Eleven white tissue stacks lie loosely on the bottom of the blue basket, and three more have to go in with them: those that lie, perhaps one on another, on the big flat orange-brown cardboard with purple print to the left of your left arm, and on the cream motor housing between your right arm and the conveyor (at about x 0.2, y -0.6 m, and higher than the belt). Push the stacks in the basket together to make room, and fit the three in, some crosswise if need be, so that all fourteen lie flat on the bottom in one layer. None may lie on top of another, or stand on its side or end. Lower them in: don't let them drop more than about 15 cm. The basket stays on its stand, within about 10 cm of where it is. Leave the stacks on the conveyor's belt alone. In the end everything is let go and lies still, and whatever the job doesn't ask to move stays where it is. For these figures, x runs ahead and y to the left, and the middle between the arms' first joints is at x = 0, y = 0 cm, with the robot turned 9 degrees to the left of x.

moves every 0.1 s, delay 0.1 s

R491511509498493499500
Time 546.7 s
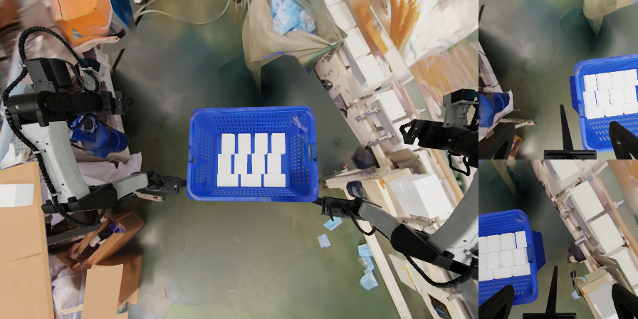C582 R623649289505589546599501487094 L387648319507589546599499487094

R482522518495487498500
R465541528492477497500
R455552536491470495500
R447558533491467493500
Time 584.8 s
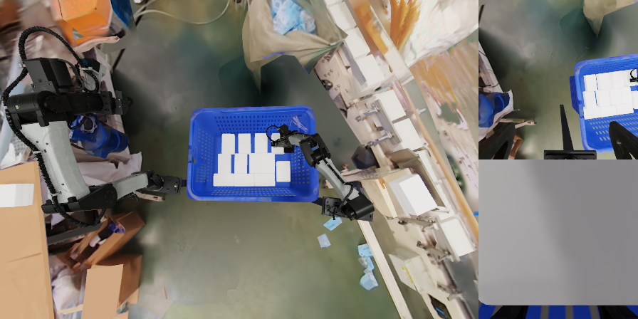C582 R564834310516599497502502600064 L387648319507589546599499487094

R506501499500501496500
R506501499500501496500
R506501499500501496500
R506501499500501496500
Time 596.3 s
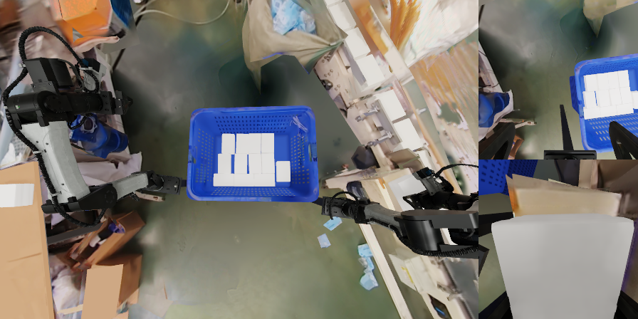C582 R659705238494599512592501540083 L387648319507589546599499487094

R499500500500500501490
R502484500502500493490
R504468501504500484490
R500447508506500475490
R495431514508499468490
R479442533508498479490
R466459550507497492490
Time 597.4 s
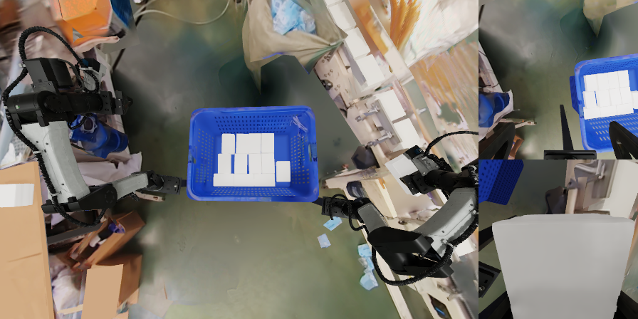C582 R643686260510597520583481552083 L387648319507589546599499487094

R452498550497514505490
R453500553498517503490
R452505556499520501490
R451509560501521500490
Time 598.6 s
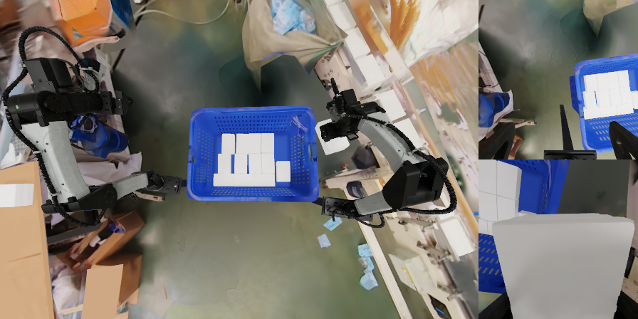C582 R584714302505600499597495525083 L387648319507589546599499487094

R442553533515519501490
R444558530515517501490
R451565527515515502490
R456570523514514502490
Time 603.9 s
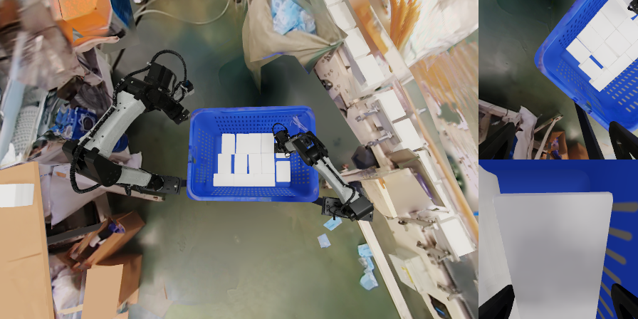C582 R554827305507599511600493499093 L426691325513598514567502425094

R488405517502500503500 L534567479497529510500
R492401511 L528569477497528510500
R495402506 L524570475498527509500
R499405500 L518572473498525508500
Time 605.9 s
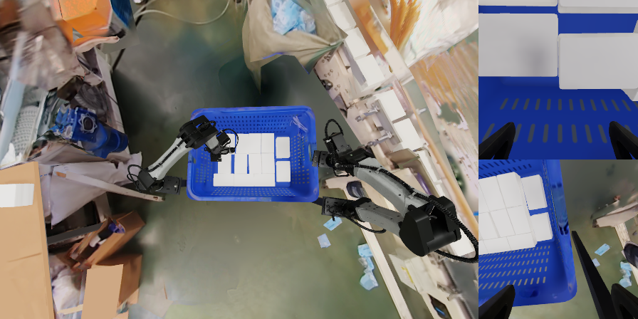C582 R580723273498599511599504485093 L444807299495600499500499400094

R501500492497499502500 L493504499
R502500492497499502500 L492504497499502503500
R502500492497499502500 L491504497499502503500
R502500492497499502500 L491504496499501503500
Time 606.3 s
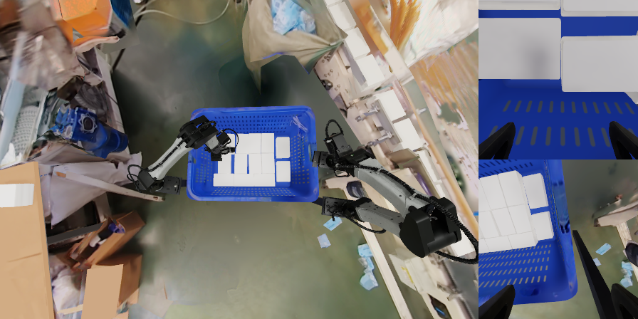C582 R580723273497599510599505485093 L445808299496600501499501400094

R501500493 L491504496498500503500
R501499495 L492503496
R501499497 L495501497
L496500498
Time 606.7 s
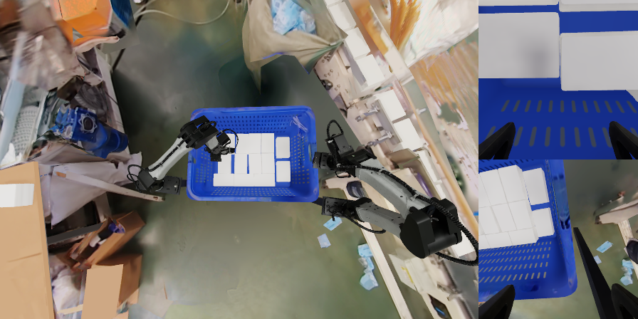C582 R580723271495600508599506486093 L444809299495600501498500400094

L497500498
L497500498
L498500498
L498500498
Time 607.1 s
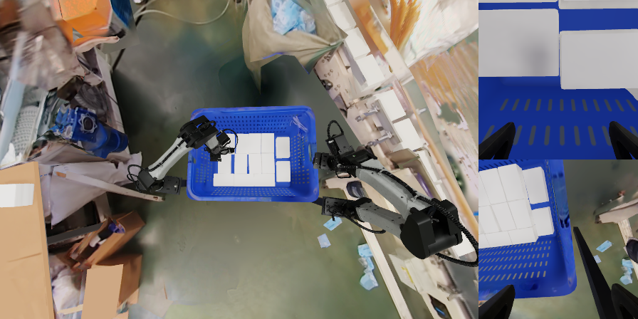C582 R580723271495600507599506486093 L443809299494600500498500400094

hold
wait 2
L498502499
L497505500500500501500
L496506500
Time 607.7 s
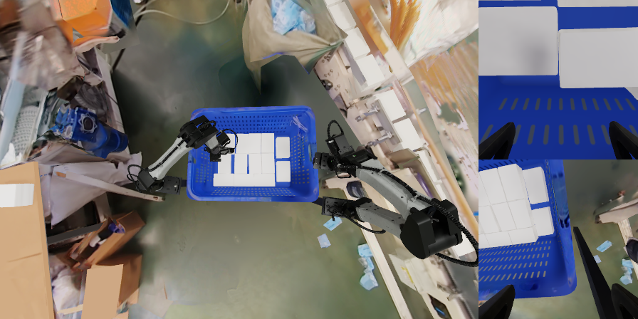C582 R580723271495600507599506486093 L443809299493600499498499400094

L496507501501501502500
L496507502
L497507503
L496507502501501502500
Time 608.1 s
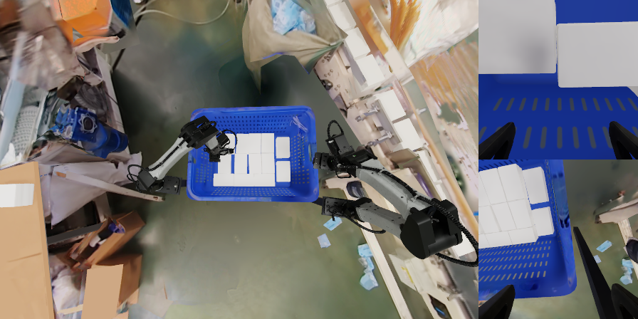C582 R580723271495600507599506486093 L441811298491600499498499400094

L496507503
L497506503
L496506503500501502500
L496507503
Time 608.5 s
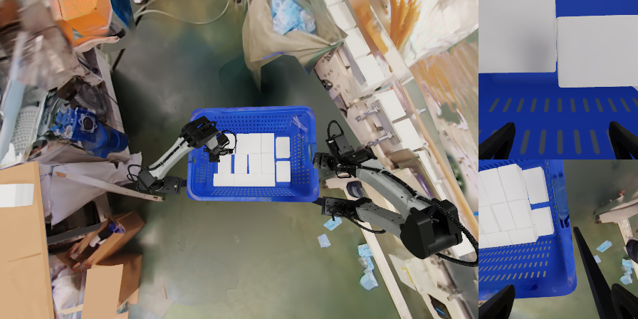C582 R580723271495600507599506486093 L439813298490599499498499400094

L497506503
L495506502501501502500
L494507501
L495507501501501502500
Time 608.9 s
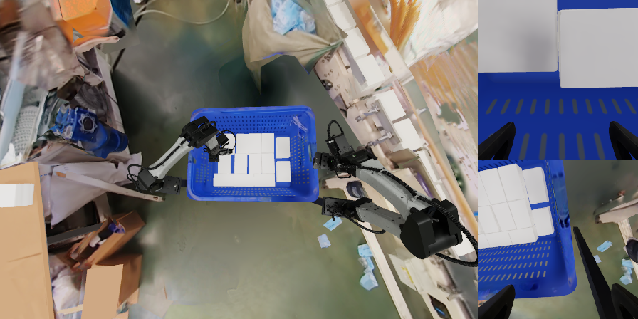C582 R580723271495600507599506486093 L438816299488599499498499400094

L495507502501501502500
L496506503501501502500
L497506503
L496506502500501502500
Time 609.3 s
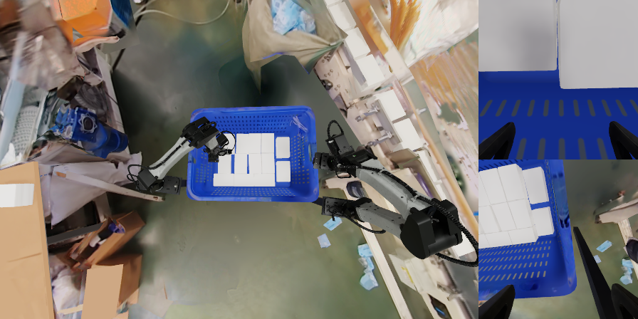C582 R580723271495600507599506486093 L437818299487599499498499400094

L494507501500501503500
L494506501500501503500
L494506501500501503500
L494506501500501503500
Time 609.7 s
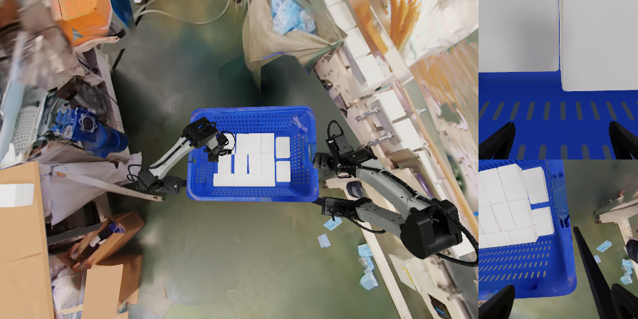C582 R580723271495600507599506486093 L436820299485599499498499400094

L494506501
L494506500
L493507500500501503500
L495507501500501503500
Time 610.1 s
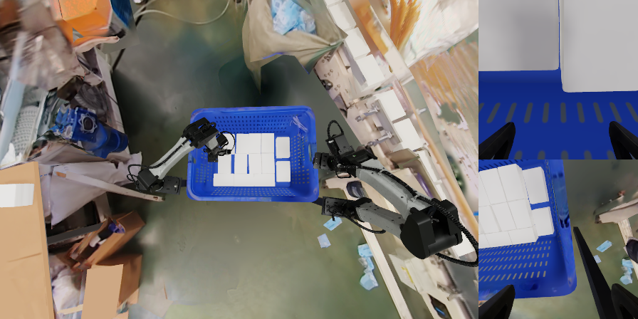C582 R580723271495600507599506486093 L434822299483599499498499400094

L496507502
L496507501
L496506501
L497507500
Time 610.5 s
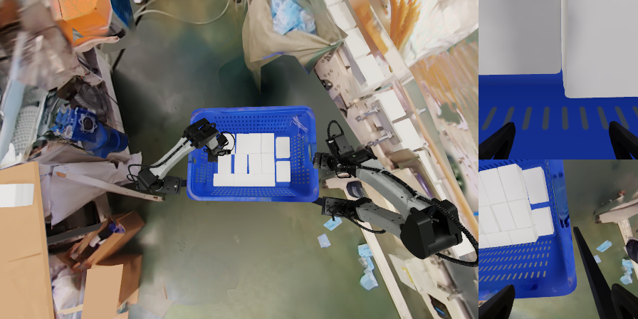C582 R580723271495600507599506486093 L433825300482598499497499400094

L498507500
L499507500
L499507500
L499507500
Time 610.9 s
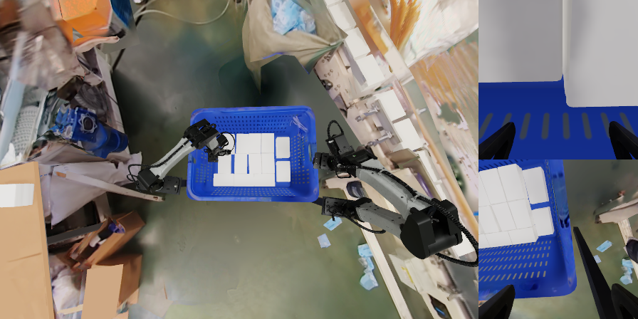C582 R580723271495600507599506486093 L433828300482598500497499400094

L499506499
L499507499
L499507499
L499507499
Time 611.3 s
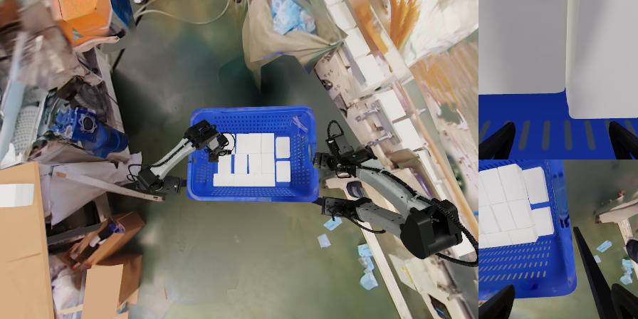C582 R580723271495600507599506486093 L434830300482598500497499400094

L499506498
L499507498
L499506498
L500507498
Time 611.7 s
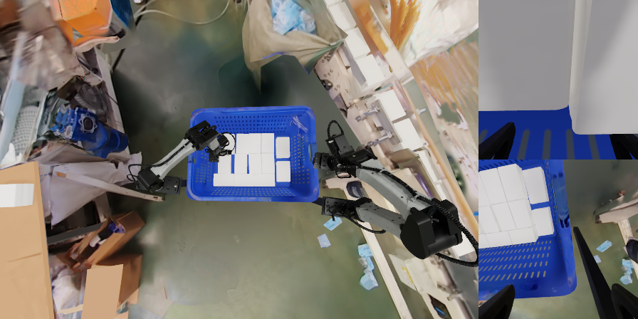C582 R580723271495600507599506486093 L434832300482598500497499400094

L500507497500501501500
L499506497
L499503497
L499501497
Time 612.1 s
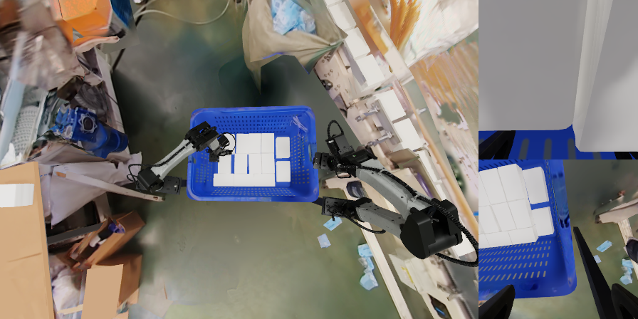C582 R580723271495600507599506486093 L434834301483598500497499400094

L499501497
L499501497
L499501497
L498501497
L498500497
L498500497
L498500497
L498500497
L498500498
L498501498
L498500498
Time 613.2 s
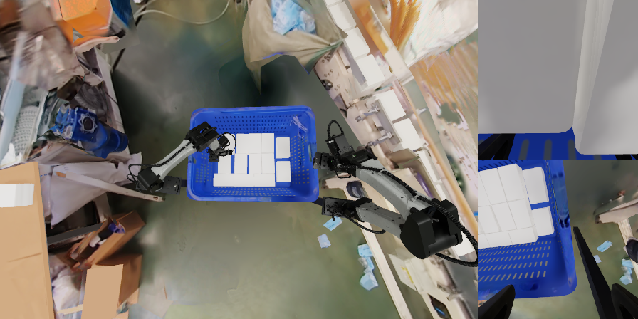C582 R580723271495600507599506486093 L434834301482598500496500400094

L498500498
L498500498
L498500498
L498500498
L498500498
L498500498
L498500498
L498500498
L498500498
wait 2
L509498504501500497500
L518496508502500495500
L531495511502500490500
L543493514503500485500
L555491519504500480500
L568490524505500474500
L584486528506500468500
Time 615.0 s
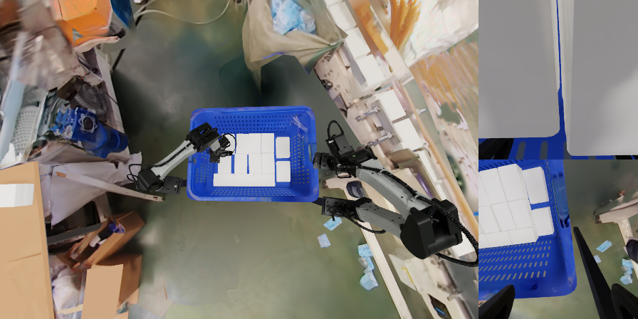C582 R580723271495600507599506486093 L435834299483599500495499400094

L597482532507501463500
L609475537508502459500
L619469542510502455500
L624462546510503453500
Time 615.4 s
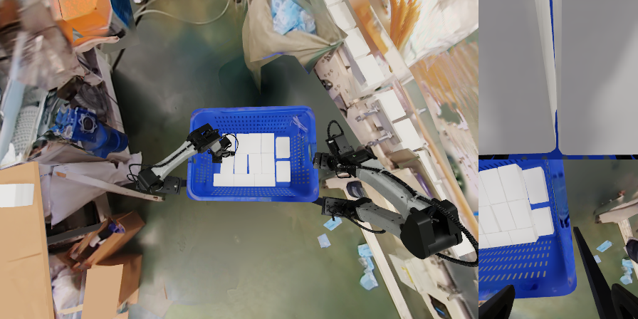C582 R580723271495600507599506486093 L442835299492600499494499400094

L633455550512505450500
L641449552514507447500
L645443552514508446500
L635444552514508450500
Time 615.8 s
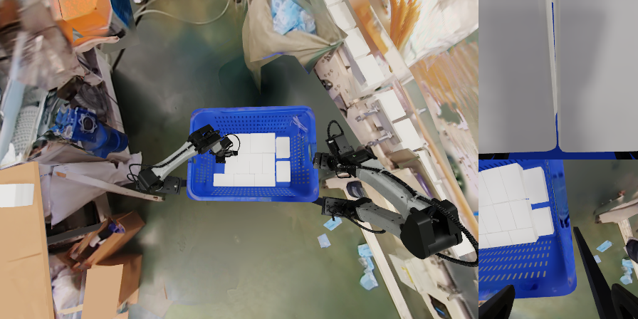C582 R580723271495600507599506486093 L450835298506600498496498400094

L624444552514507455500
L614445552514506459500
L613446552514506460500
L613446552514506460500
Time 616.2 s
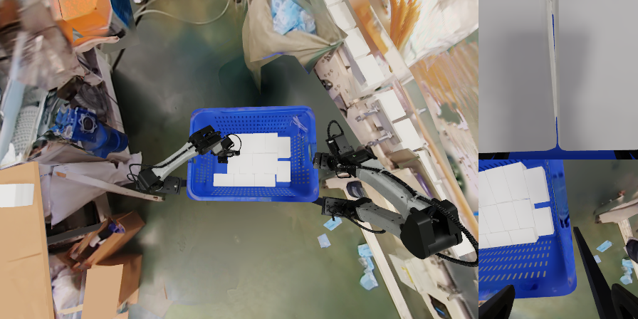C582 R580723271495600507599506486093 L454835298512599498495499400094

L613446552514506460500
L613446552514506460500
L612446552514506460500
L597451547513506464500
L581457541511505468500
L554467531509503475500
L528476521505502482500
L503483512502500491500
L481490508500499499500
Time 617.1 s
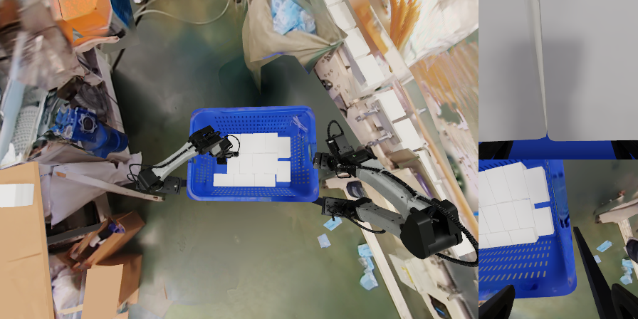C582 R580723271495600507599506486093 L452834296515599498495499400094

L494460515502499500500
L513429523505500500500
L532402530507501497500
L548392542510501493500
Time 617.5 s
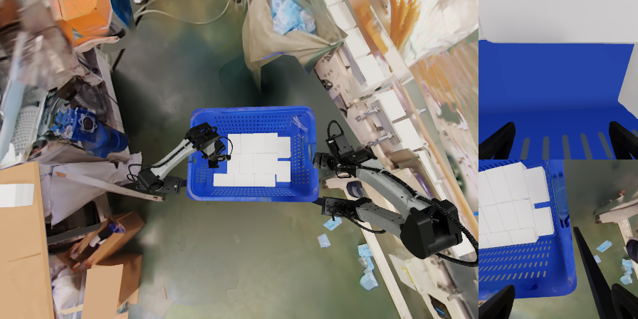C582 R580723271495600507599506486093 L438825288503599490498490401094

L548393541511501490500
L534396529508500492500
L521400517505500494500
L516401512503499495500
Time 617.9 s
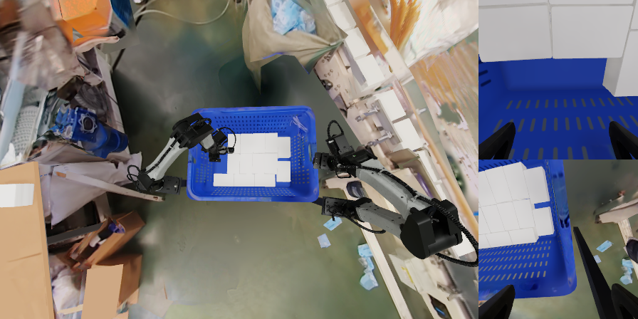C582 R580723271495600507599506486093 L447793296506600496496497400094

L516400516503498494500
L516398520504497494500
L508399525504493494500
L499401528503489495500
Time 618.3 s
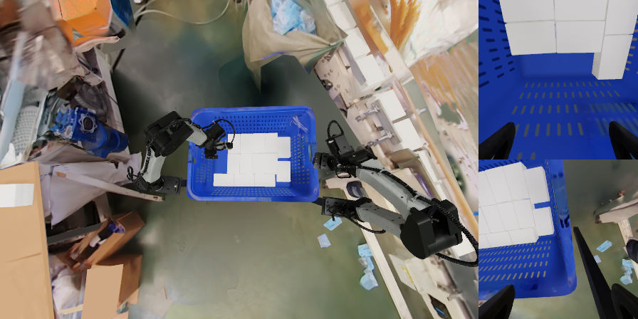C582 R580723271495600507599506486093 L449764298508600498496499400094

L485406535503482496500
L478409541503478496500
L474412548505475495500
L470412552507473494500
